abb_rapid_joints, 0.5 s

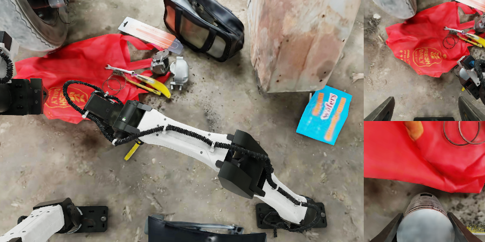R joints 65 140 124 -54 8 21, 261 179 52, 27 24 -93, 66 -75 0, 57. L joints 9 73 91 -82 4 10, 262 342 285, 45 -1 -90, -3 -100 -1, 82. Camera 32 38 834, 29 -5 -96, -2 -100 4
T_ROB_R: MoveAbsJ [64.5,139.7,123.7,-54.5,8.4,21.4], vmax, fine, tool0;
T_ROB_R: g_MoveTo 57.5;
T_ROB_L: MoveAbsJ [9.5,73.2,91.0,-81.8,4.4,10.4], vmax, fine, tool0;
T_ROB_L: g_MoveTo 82.3;

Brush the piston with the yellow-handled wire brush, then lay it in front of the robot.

T_ROB_R: MoveAbsJ [55.8,120.5,104.6,-50.1,-4.6,19.2], vmax, fine, tool0;
T_ROB_R: g_MoveTo 16.6;
T_ROB_L: MoveAbsJ [-19.5,59.4,61.2,-63.1,-2.8,-4.1], vmax, fine, tool0;
T_ROB_L: g_MoveTo 58.6;
